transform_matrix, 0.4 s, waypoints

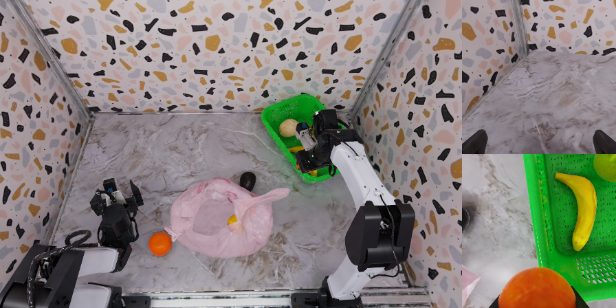R 395 -275 159, 31 8 -95, 31 -95 2, 49. L 332 335 122, 91 37 -18, 36 -93 -9, 94. Camera -82 -14 924, 56 -2 -83, -2 -100 1
right matrix: 0.897 0.313 0.313 0.395 0.303 -0.950 0.081 -0.275 0.323 0.022 -0.946 0.159; gripper: 0.049
left matrix: 0.200 0.360 0.911 0.332 -0.014 -0.929 0.370 0.335 0.980 -0.087 -0.181 0.122; gripper: 0.094

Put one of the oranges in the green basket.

right matrix: 0.886 0.278 0.371 0.521 0.258 -0.960 0.105 -0.381 0.386 0.002 -0.923 0.103; gripper: 0.008
left matrix: 0.200 0.361 0.911 0.332 -0.014 -0.929 0.371 0.335 0.980 -0.087 -0.181 0.122
